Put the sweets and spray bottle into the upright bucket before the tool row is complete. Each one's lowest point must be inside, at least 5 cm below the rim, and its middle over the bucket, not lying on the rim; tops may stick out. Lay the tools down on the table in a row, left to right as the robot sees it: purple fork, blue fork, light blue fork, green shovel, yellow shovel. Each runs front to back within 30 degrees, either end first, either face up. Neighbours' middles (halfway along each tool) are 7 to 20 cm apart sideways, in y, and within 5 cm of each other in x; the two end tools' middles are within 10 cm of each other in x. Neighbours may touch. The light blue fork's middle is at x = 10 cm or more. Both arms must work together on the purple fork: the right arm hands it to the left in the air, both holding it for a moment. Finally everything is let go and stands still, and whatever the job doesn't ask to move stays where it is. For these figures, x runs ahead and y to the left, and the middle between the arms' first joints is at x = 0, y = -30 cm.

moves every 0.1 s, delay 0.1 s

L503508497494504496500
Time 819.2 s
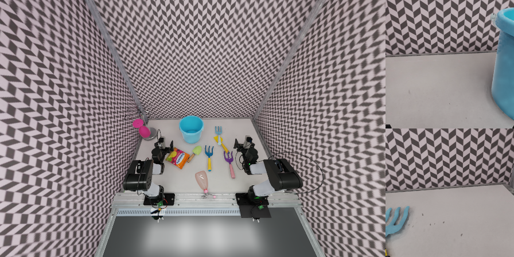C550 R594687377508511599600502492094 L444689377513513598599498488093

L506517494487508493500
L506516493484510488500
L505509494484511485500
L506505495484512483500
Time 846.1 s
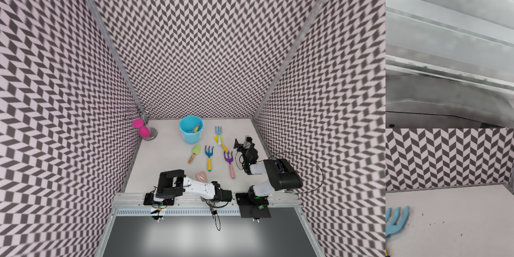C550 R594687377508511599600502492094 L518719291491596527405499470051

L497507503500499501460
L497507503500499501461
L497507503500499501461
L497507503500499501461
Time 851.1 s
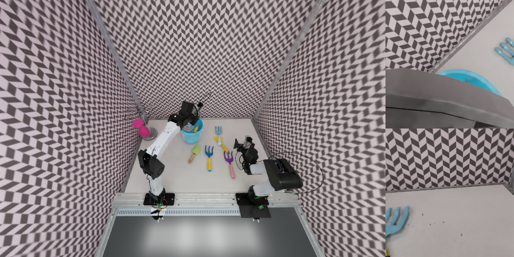C550 R594687377508511599600502492094 L502641399534557574574532441040

L493464537511484482490
L492465536511484482490
L493465531511485483490
L494464529511486484490
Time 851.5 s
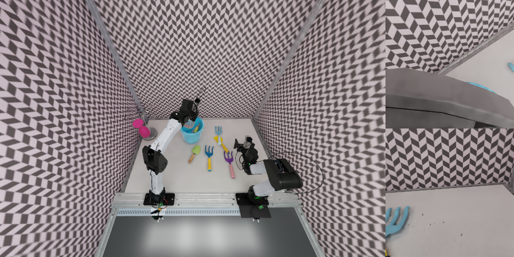C550 R594687377508511599600502492094 L500642409530554579584524452040

L494464526511487485490
L494464519511489488490
L495465516510491489490
L496465515511492489490
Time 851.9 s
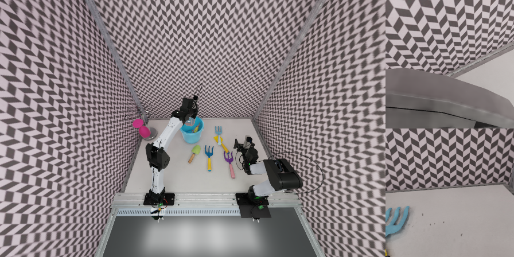C550 R594687377508511599600502492094 L499642415526551582590518460040

L496466515510492489490
L496469515510492490490
L497468515510492491490
L496469514510493491490
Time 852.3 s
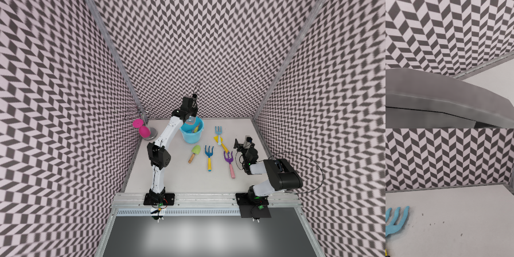C550 R594687377508511599600502492094 L499641418525549583592514464040

L496468512510493491490
L496468508509494493490
L497467507510495493490
L497467505510496494490
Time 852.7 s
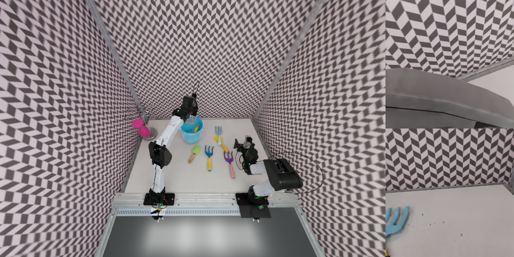C550 R594687377508511599600502492094 L498641421524548584594511467040

L496470503509496495490
L497470503509496495490
L497471503509497495490
L498474502507498496490
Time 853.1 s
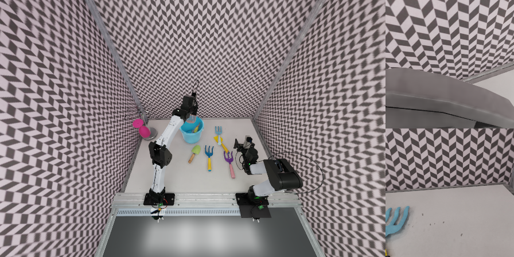C550 R594687377508511599600502492094 L498639422523546586594510469040

L499481500505499497490
L499487498503499498490
L499496498
L499499497
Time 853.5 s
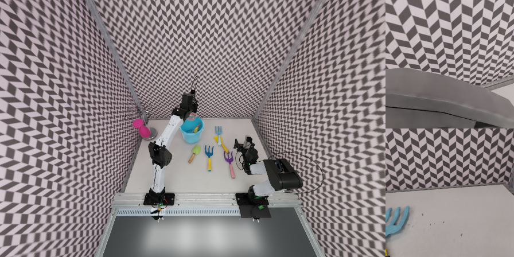C550 R594687377508511599600502492094 L498634423523540589595509471040

L500500497
L500500497
L500500497
L499500497
L499500497
L499501498
L500502498
L501504499
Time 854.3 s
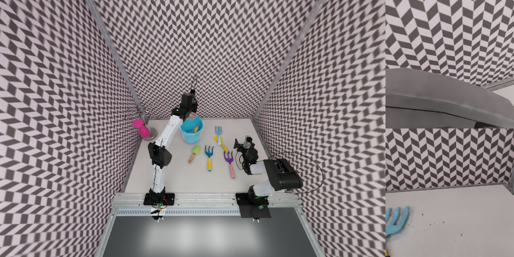C550 R594687377508511599600502492094 L497633422523539589596508472040

L501505500
L500504500
L500503500
L501503500
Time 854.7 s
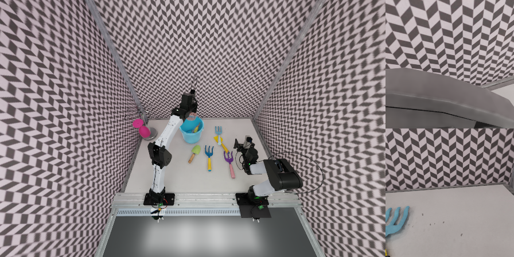C550 R594687377508511599600502492094 L497633422523540589595509472040

L501502500
hold
hold
hold
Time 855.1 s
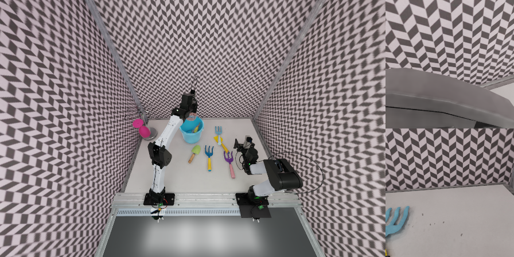C550 R594687377508511599600502492094 L497634422523541588595509471040

L499506504503499502490
L499512506506497504490
L498524507506497506490
L498525508508496508490
L500513507509497507490
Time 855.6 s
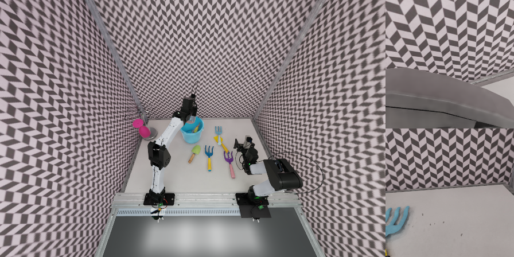C550 R594687377508511599600502492094 L496644422519544588595513473040

L502511506509498507490
L502511506509498507490
L502510505508499506490
L502514504507499507490
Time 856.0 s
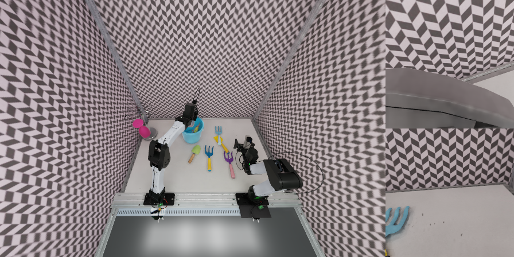C550 R594687377508511599600502492094 L496656423514545588595521475040

L503517504507500507490
L503519504507500507490
L503519504507500507490
L503517505508500506490
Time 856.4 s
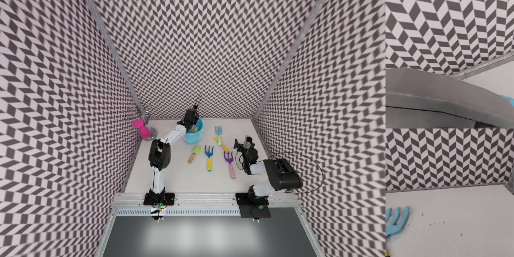C550 R594687377508511599600502492094 L496666423511545589593528475040

L504517506508500506490
L504520505507500506490
L504519506506500505490
L504520506504500505490
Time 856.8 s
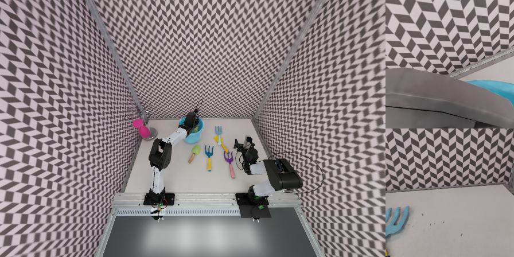C550 R594687377508511599600502492094 L495672422509542590591534476040

L504516506503500504490
L505518506502500504490
L505523505500500504490
L505527504499500505490
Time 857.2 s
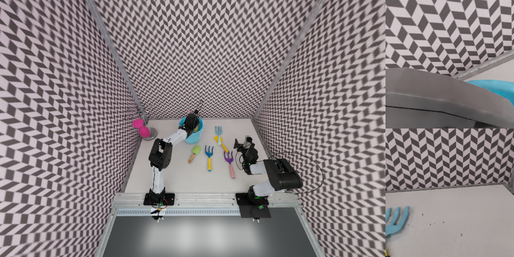C550 R594687377508511599600502492094 L495673423508539592590536477040

L505529503498500505490
L504528503498500505490
L504524503499500504490
L504518503499500503490
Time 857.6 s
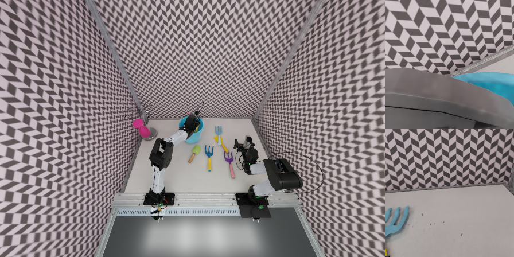C550 R594687377508511599600502492094 L495676422507540592589538477040

L505515503498500503490
L505514503499500503540
L505513503499500503540
L505513503499500503540
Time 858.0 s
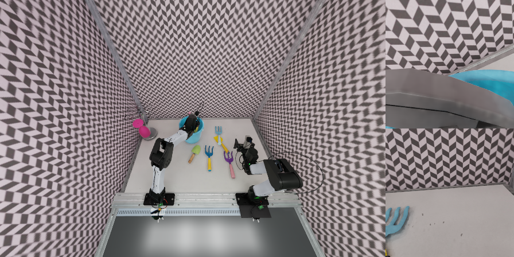C550 R594687377508511599600502492094 L495676422507540592589538477061

L505513503499501503516
L505513504499501502512
L504513504499501502505
L504512503
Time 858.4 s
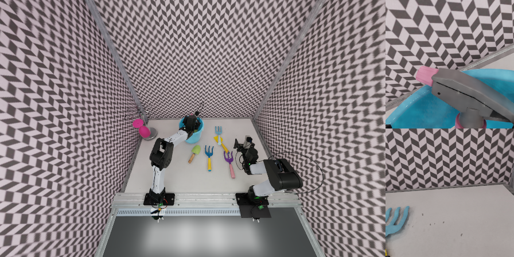C550 R594687377508511599600502492094 L495677422507540592589539477092

L503510503
L502508502
L502507501
L501505499
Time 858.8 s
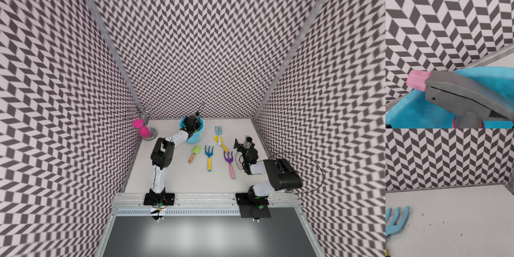C550 R594687377508511599600502492094 L496678423507539592589540476092

L500504499
L500503499
L500503499
L500503499
L500503499
L500503499
L500503499
L500502499
L500502499
L500502499
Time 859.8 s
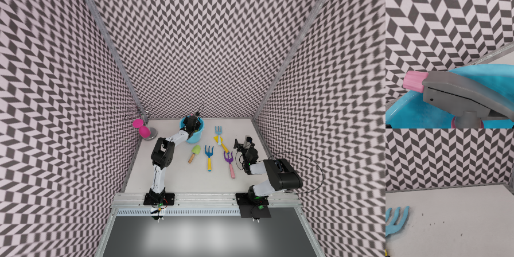C550 R594687377508511599600502492094 L496679423507540592588540476092

hold
hold
hold
hold
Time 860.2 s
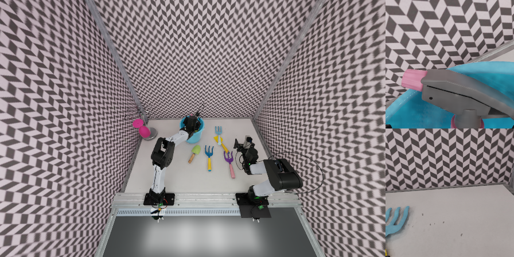C550 R594687377508511599600502492094 L496680423506541591588540476092

L499494495498499501500
L498488490497499502500
L497474481496499502500
L497458474497500502500
L497436464498499501500
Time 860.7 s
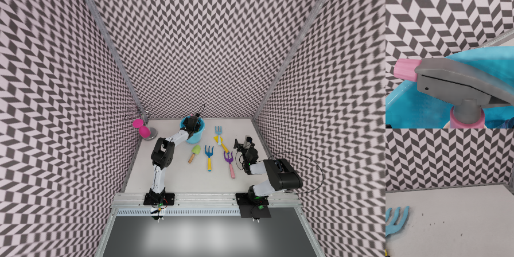C550 R594687377508511599600502492094 L495682420504547588587542473092

L496435473
L492424472503496497500
L490420473499494496500
L492416469494492496500
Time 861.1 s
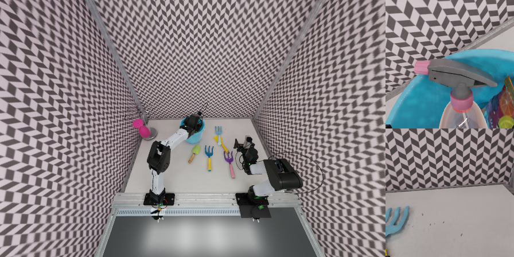C550 R594687377508511599600502492094 L497670412505552585585543469092

L493431475496493496500
L496446465493491496500
L498469457487490498500
L504479452486490497500
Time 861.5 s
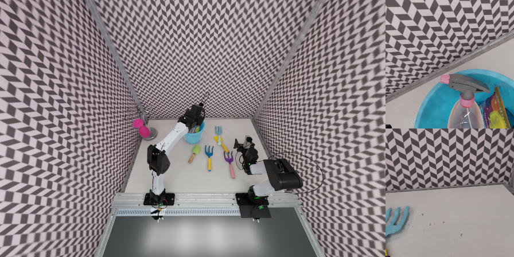C550 R594687377508511599600502492094 L500648405504555583588538470092

L507487452488490496500
L505501452488490497500
L498505467491490499500
L500501470494490497500
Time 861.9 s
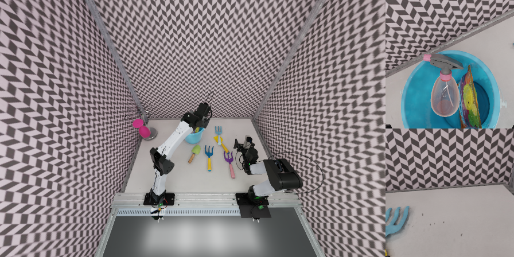C550 R594687377508511599600502492094 L507643390504564576590531469092

L503495470496490494500
L510490465497491491500
L508488472498492492500
L508489473498492490484
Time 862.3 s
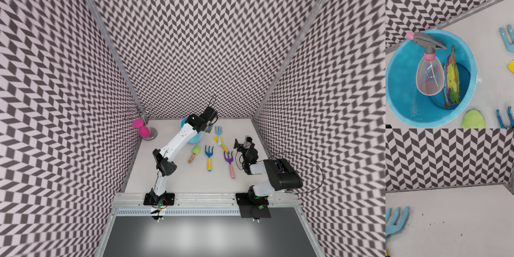C550 R594687377508511599600502492094 L513644380504570571592525470092

L508491472498491489484
L512492467497491487491
L510490473499493489500
L510488473499493487482
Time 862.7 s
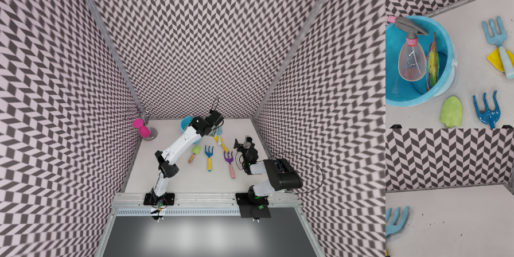C550 R594687377508511599600502492094 L519644370508573568594516471077

L510489472498493486482
L513489467496493484491
L510488471497494486500
L507496472494494487491
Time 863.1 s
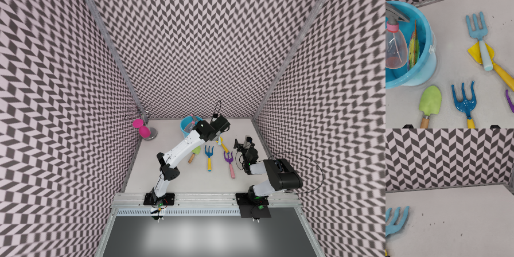C550 R594687377508511599600502492094 L526644360513575565596507473059

L506504474491493487491
L504506476490494489495
L502513480488495491500
L499518486486494493500
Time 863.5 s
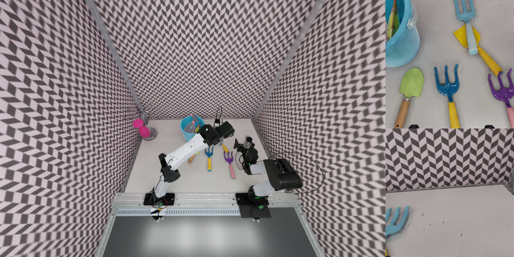C550 R594687377508511599600502492094 L531650352516580557597498476051

L496526490485494496500
L497529492484494497500
L496536494483494499500
L497539496483495500500
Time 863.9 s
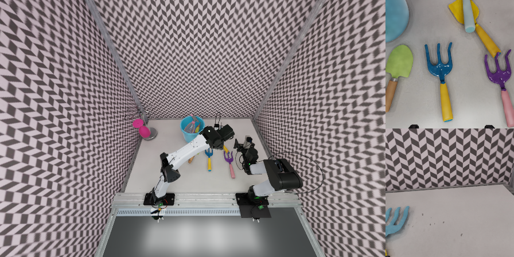C550 R594687377508511599600502492094 L531659348515588545598494480051

L498544496482495501500
L501545496482495501500
L502543496482495500500
L501542496483495501500
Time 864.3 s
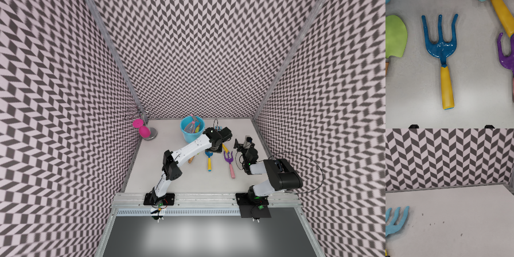C550 R594687377508511599600502492094 L531674346510596528599495484051

L500538497484495501500
L499533498487495501500
L498527498489496500500
L497516499492496500500
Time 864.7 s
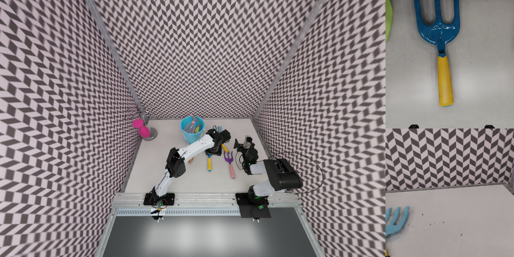C550 R594687377508511599600502492094 L532687345506599512599496487051

L497512501494496500500
L496511503496496500500
L495510503496496501500
L495509503497496501500
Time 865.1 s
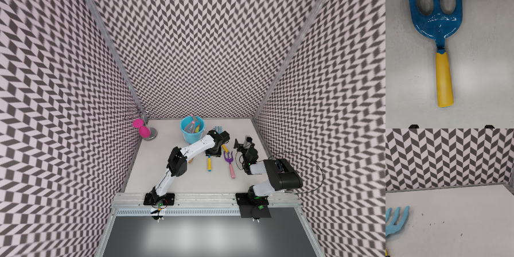C550 R594687377508511599600502492094 L532692344505600506599496488051

L494510503497496502500
L494509503497496502500
L494509504497496502500
L494508504497496501500
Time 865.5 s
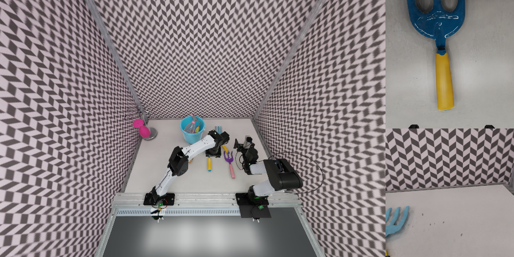C550 R594687377508511599600502492094 L532695344503600503599497489051

L494504504498496501500
L495500504499497500500
L495499503499497500500
L495499503
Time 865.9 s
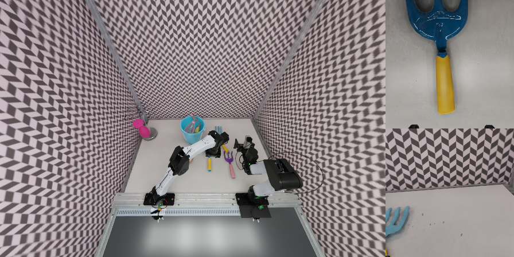C550 R594687377508511599600502492094 L532697344503600502599498490051

L495499503
L495499503
L495498503
L496498501
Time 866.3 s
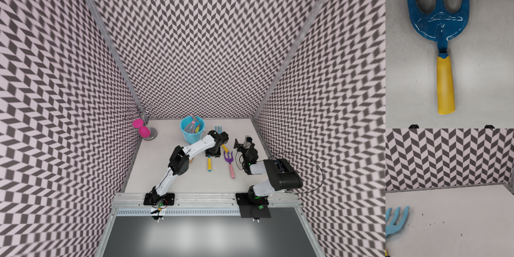C550 R594687377508511599600502492094 L531697345503600501600497491051

L497499500
L498499498
L498499498
L498499498
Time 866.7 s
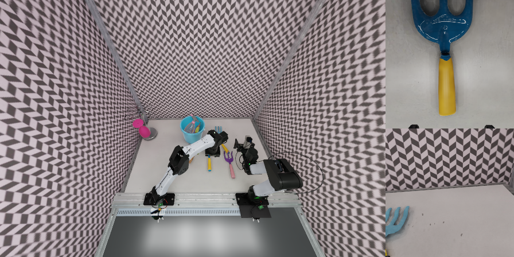C550 R594687377508511599600502492094 L531697345503600501600497492051

L499498499
L499497499
L500497499
L500497500
L500497500
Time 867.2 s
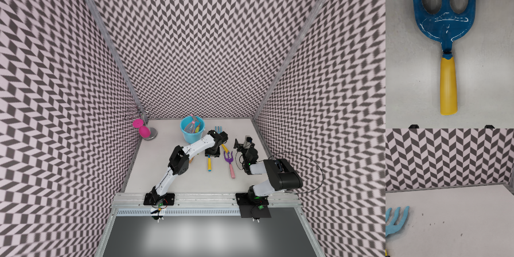C550 R594687377508511599600502492094 L530697345502600501600498492051

L500497500
L501498500
L501498500
L501498501
L500498501
L500498501
L501498500
L501498500
L505512503502500498500
L509525507503499497500
L508538506502499498500
L507542506
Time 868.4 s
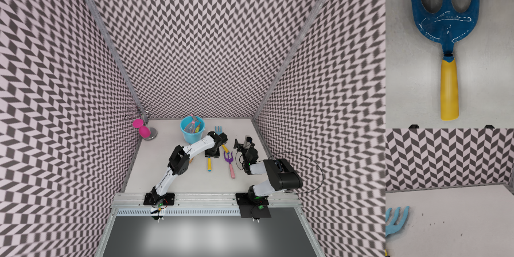C550 R594687377508511599600502492094 L530702345501600500600499492051

L507539505502499498500
L506535504501499499500
L506529505
L504529503500499500500
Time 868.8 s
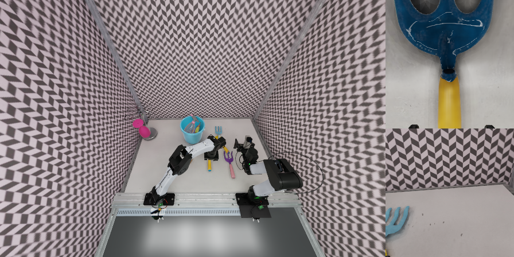C550 R594687377508511599600502492094 L530712345502600501600498493051

L501530501
L501527501
L500528500
L499526500498500503500
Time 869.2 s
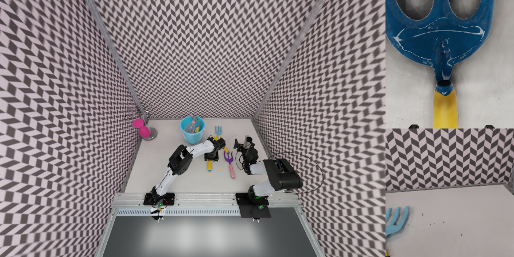C550 R594687377508511599600502492094 L531715345503600502600497493051

L499525499498500503500
L498526499498499503500
L497527498498499504500
L497525498498500504500
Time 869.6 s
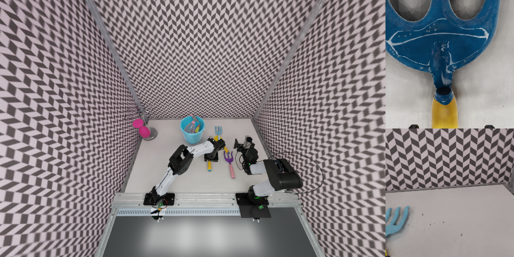C550 R594687377508511599600502492094 L531718345503600502600497493051

L497522498498500504500
L496520498498500504500
L496519498498500504460
L496519498498500504460
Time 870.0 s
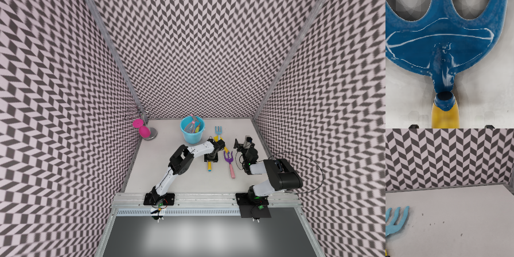C550 R594687377508511599600502492094 L531719345503600501600497493041

L496519498498500504469
L496519498498500504479
L496519498498500504479
L496518499498500503479
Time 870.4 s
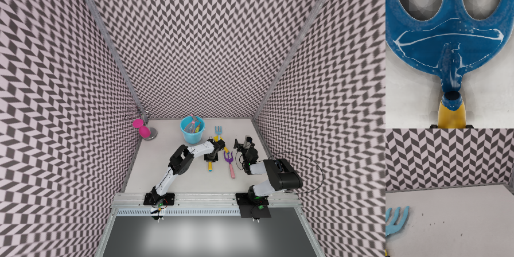C550 R594687377508511599600502492094 L531719345503600501600497493022

L496518498498500503490
L496518498498500504490
L496518497497500504490
L496518497497500504490
L496518498498500504490
L497517498498500503490
L497517498498500503490
L497518498498500504490
L494508496497500505490
L491499494496500506490
L486487496497500505490
L480475496497499504490
L469469497498499503490
L459463498499499501490
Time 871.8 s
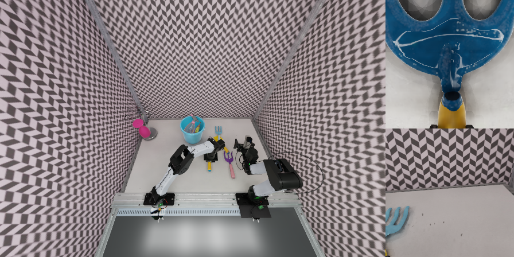C550 R594687377508511599600502492094 L528718344499600499600501494022

L461462499
L462464500502501497490
L463470500503502497490
L460475498502502498490
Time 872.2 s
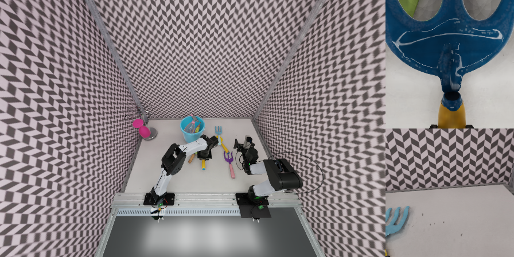C550 R594687377508511599600502492094 L515710344498600498600502498022

L460478501503502497490
L460481503504502496490
L459484502504503496490
L460488503504503496490
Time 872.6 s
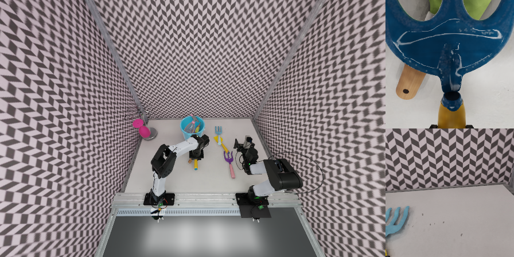C550 R594687377508511599600502492094 L500707343497600497600503500022

L461491504504503496490
L462494504505503496490
L462498504505504496490
L463500505505504496490
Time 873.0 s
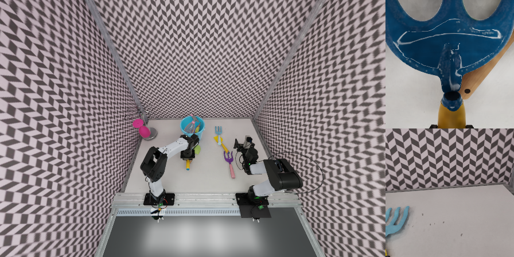C550 R594687377508511599600502492094 L485707343498600497600502502022

L464503506505504497490
L478500506505504497490
L481502506505505497490
L482503506505505497490
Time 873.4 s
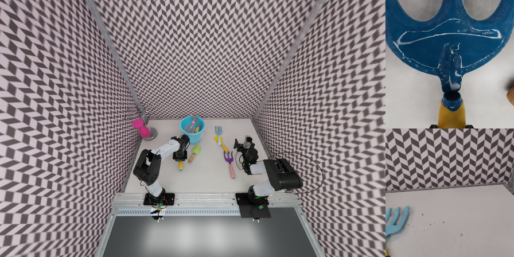C550 R594687377508511599600502492094 L472710343499600497600502503022

L480504505505504497490
L485501506505503497490
L492502506505504497490
L497503506505504497490
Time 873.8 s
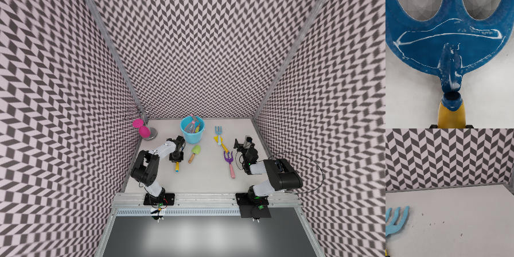C550 R594687377508511599600502492094 L466714342499600497600501502022

L497504505505503498490
L498503505504503498490
L500499506504502498490
L501499506504502498490
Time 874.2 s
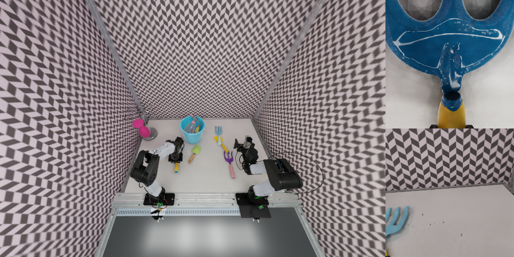C550 R594687377508511599600502492094 L464717342499600498600501501022

L501501504503502499490
L500504501
L500503501
L501501501501502499490
